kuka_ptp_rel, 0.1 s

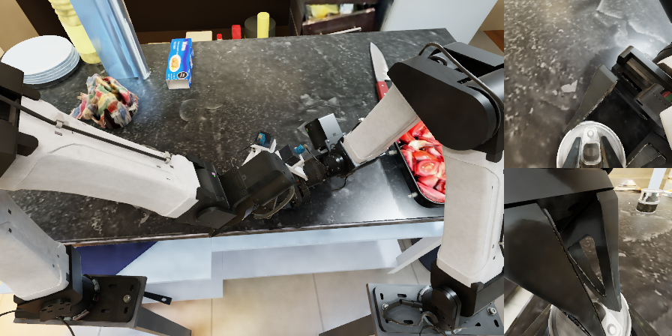R joints 28 123 46 13 -74 -62, 221 -10 23, -33 91 -24, 94 34 -1, 64. L joints -66 99 46 -3 -28 -38, 225 -6 44, 63 -25 -73, -35 -94 2, 20. Camera -80 -1 562, 56 3 -83, 3 -100 -1

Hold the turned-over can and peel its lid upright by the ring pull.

R: PTP_REL {A1 0.01, A2 0.00, A3 0.00, A4 -0.03, A5 0.00, A6 -0.05}
R: GRIP(23.1)
L: PTP_REL {A1 -0.13, A2 0.06, A3 -0.28, A4 0.55, A5 -0.30, A6 -0.06}
L: GRIP(0.0)
